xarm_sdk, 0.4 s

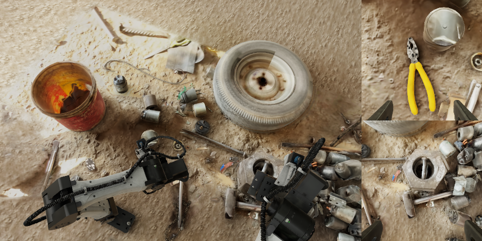R 275 -255 327, 48 0 -88, 1 -100 1, 94. L 215 133 126, 34 39 -85, 76 -65 1, 69. Camera 50 -70 1072, 36 17 -92, 43 -90 0
right.set_servo_cartesian([275.3, -254.8, 327.0, 179.6, -28.5, 0.9])
right.set_gripper_position(850)
left.set_servo_cartesian([214.7, 132.7, 125.9, 179.5, -31.3, 50.1])
left.set_gripper_position(622)

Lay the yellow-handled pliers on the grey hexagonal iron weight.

left.set_servo_cartesian([202.0, 115.9, 80.9, 180.8, -35.9, 60.6])
left.set_gripper_position(615)
